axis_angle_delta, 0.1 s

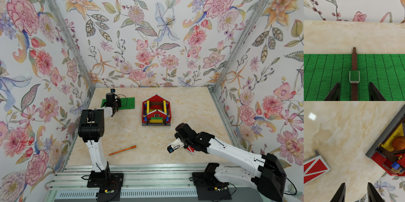R 222 -132 110, 55 19 -82, 61 57 54, 31. L 553 323 72, 83 6 -56, 7 -100 0, 38. Camera -130 47 872, 65 -2 -76, -1 -100 1

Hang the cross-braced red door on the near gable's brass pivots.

right position: -1.8 -2.3 0.3; rotation: -0.56 0.67 0.48 12.5; gripper: 3.1
left position: 0.0 0.0 0.0; rotation: 0.27 0.29 0.92 0.1; gripper: 3.9
